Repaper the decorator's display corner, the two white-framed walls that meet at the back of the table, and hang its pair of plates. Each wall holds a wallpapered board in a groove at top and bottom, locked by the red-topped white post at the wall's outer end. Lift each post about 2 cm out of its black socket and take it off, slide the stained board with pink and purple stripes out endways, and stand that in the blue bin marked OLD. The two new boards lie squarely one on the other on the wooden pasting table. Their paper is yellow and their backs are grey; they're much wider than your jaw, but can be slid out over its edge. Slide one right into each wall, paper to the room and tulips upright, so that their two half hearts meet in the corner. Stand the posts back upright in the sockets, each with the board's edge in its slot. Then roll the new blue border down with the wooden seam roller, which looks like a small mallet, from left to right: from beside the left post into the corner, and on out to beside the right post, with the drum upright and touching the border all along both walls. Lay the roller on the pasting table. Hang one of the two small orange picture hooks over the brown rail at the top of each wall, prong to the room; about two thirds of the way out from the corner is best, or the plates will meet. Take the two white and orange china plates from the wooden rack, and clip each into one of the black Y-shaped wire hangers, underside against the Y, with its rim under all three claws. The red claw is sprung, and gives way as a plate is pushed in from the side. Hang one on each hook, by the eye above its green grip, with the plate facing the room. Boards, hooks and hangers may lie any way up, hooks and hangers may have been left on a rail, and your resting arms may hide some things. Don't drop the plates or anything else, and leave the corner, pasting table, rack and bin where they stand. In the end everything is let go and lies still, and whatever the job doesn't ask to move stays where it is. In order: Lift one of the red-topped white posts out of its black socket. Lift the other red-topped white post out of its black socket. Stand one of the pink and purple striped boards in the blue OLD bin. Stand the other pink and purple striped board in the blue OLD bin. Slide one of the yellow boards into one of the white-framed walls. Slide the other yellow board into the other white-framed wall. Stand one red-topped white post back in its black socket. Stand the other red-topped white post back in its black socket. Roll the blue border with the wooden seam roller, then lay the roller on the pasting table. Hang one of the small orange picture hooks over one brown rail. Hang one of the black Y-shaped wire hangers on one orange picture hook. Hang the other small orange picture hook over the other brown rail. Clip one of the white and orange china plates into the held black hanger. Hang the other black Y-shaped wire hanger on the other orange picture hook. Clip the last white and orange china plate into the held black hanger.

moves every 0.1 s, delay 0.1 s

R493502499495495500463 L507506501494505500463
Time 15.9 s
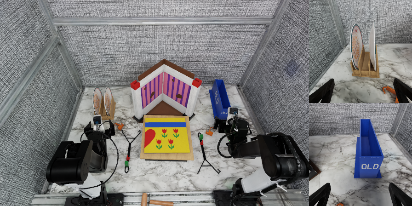C548 R595689390509529595600500491095 L426681379478516596597511521095

R486505498491489499463 L514511502489509500463
R477490500491483499481 L525500506487516500481
R470473504493477499500 L533487510488521500500
R466462506495475499500 L537479511488524500500
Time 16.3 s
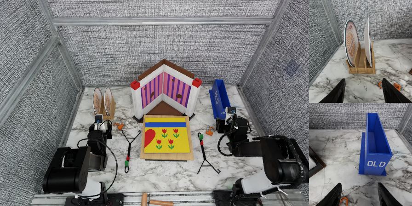C548 R591689390500536593600499500059 L429680380485522596599511513059

R464462504494473499500 L540482508485526500500
R463468501491472499500 L541490506482526500500
R462470498490472499500 L542491504481526500500
R462472498489472499500 L542492503481526499500
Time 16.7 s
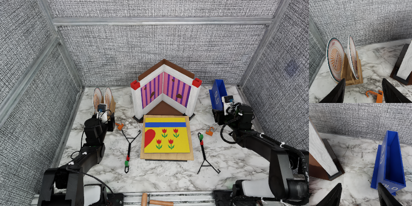C548 R581673393478537590597498525059 L438669385505528596599512491059

R461473497489471499500 L541490503482526499500
R461472497490471499500 L540486502483526499500
R462474497489472500500 L540484502484527499500
R463476496489473500500 L540483501484527499500
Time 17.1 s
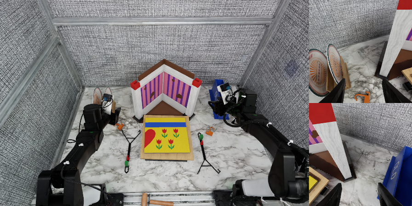C548 R572659396457541581588498547059 L449661389526539588594509468059

R463476495489473500500 L540482500484527499500
R468476498492477500500 L539481500485526499500
R472477502495481500500 L537480499486524499500
R478486502497487500500 L530484500489520499500
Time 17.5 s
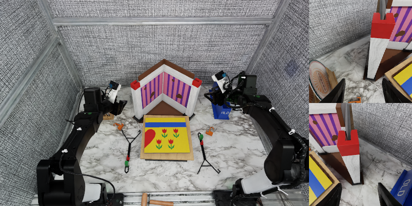C548 R564648399442545568576500565059 L459652393545548575585504447059

R482493501498491500500 L524487500492515499500
R486498500499494500500 L518491500495511499500
R489498501500496500500 L514492500496509499500
R490498503501497501500 L512492502498507498500
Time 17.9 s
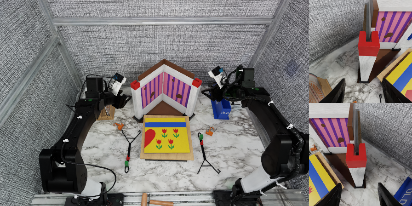C548 R560645400438546563571499570059 L464647395554552566578500437059

R492498503501497501500 L511492503500505498500
R492498504 L511493503501504499500
R493498505 L511492504502504499500
R492496504502498501500 L509491506502503499500
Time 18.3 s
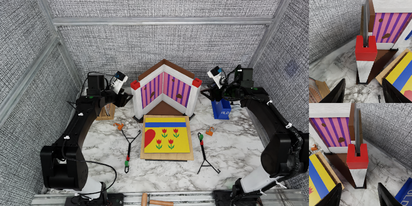C548 R559646401437547562570500571059 L466646396555553564576500435059

R493495503502498501500 L507492507502503499500
R493495502502498501500 L508493507502503499500
R495496502 L507494506502502499500
R495496502 L507493504502502499500
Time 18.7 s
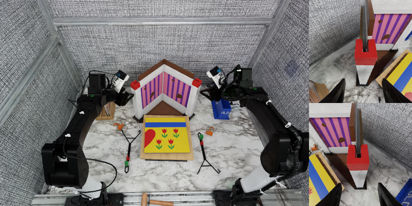C548 R559646401437546562570500571059 L468646398556553564575500434059

R495496502 L505492503502502499500
R495496502 L504493503
R495496502 L503493503
R496497501 L503493503
